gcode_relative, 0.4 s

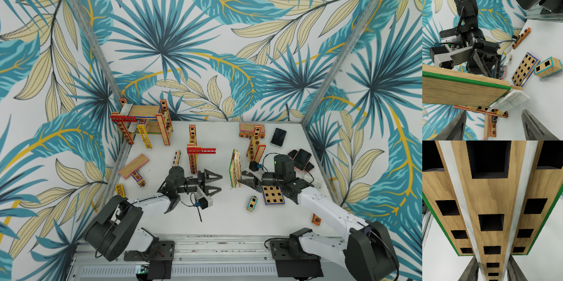R 250 -81 184, 27 89 -38, 96 -26 7, 31. L 217 18 191, 9 -99 -6, -38 2 -93, 65. Camera -114 65 896, 62 -2 -78, -1 -100 2

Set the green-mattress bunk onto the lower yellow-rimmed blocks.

T1 G91 G1 X-0.7 Y0.9 Z0.5 A0.2 B0.2 C0.4 S0.0
T2 G91 G1 X14.4 Y13.0 Z9.0 A-2.1 B10.4 C17.3 S65.5
